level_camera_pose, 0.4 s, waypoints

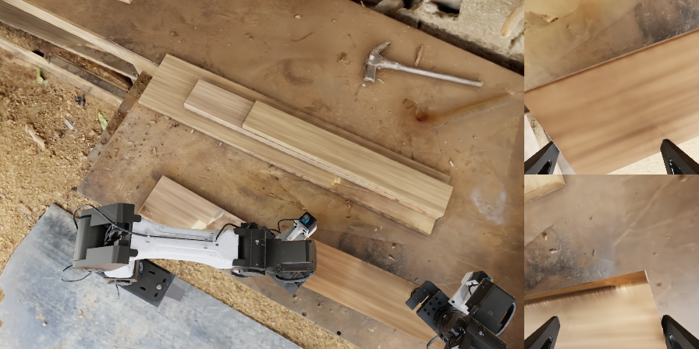R 358 1047 47, 3 96 29, 73 18 -66, 95. L 54 1067 150, 31 95 9, 70 -16 -69, 95. Camera 1144, 0 95 31, 100 0 0
R590762262503596529573518434095 L513767288531595509570484431095

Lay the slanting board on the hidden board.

R580751294480592533569537438095 L532744308543590504563473427095
